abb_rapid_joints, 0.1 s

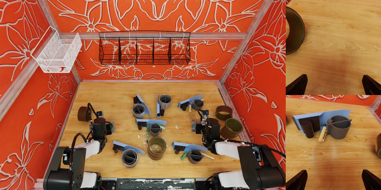R joints 5 81 19 31 9 -2, 355 -294 57, 86 -7 -51, -1 -99 11, 93. L joints -5 79 20 21 -11 -9, 338 312 45, 78 14 -61, 18 -98 1, 93. Camera -126 68 894, 64 0 -77, 0 -100 0
T_ROB_R: MoveAbsJ [5.4,81.2,19.4,30.7,8.7,-2.1], vmax, fine, tool0;
T_ROB_R: g_MoveTo 92.6;
T_ROB_L: MoveAbsJ [-4.8,79.4,20.4,20.6,-11.5,-9.0], vmax, fine, tool0;
T_ROB_L: g_MoveTo 92.6;

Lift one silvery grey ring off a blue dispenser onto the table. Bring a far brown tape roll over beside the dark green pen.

T_ROB_R: MoveAbsJ [8.4,79.5,29.9,16.4,6.2,-3.3], vmax, fine, tool0;
T_ROB_L: MoveAbsJ [-9.6,81.3,25.4,15.6,-29.7,-17.0], vmax, fine, tool0;
T_ROB_L: g_MoveTo 76.3;
